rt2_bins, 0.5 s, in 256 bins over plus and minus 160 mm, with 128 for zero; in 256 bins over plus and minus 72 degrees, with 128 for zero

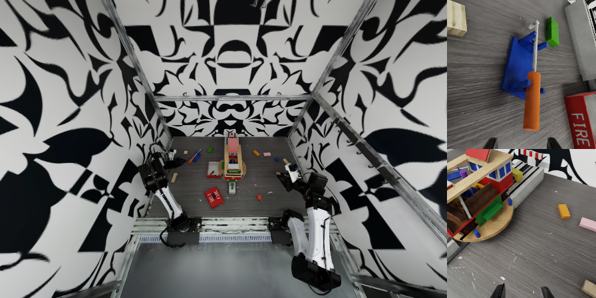R 214 -260 240, 75 48 -45, 53 -85 0, 25. L 426 384 62, 54 -67 -51, -19 -69 70, 36. Camera -116 79 904, 62 -1 -78, -1 -100 1

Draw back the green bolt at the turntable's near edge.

0 128 128 128 128 128 128 186 128 127 129 128 128 128 155
